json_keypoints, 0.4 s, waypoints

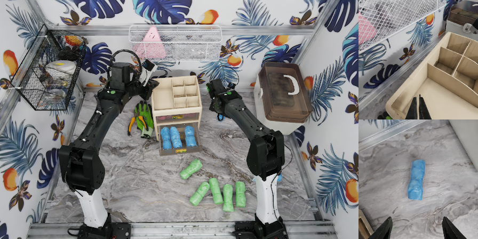R 515 -199 140, 49 -29 -82, -48 -87 1, 63. L 530 113 295, 63 -64 -44, -73 -68 -4, 5. Camera -86 26 944, 56 -1 -83, -1 -100 1
{"right": {"points": [455.6, -164.8, 238.2, 535.1, -162.6, 139.2, 494.8, -235.5, 140.3]}, "left": {"points": [454.9, 190.2, 347.7, 521.3, 104.4, 294.8, 539.5, 121.6, 295.8]}}

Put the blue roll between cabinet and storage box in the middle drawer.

{"right": {"points": [517.1, -184.5, 187.3, 596.1, -191.7, 87.9, 547.9, -260.4, 90.0]}, "left": {"points": [454.7, 191.4, 330.2, 516.7, 107.1, 270.1, 535.0, 124.6, 269.7]}}
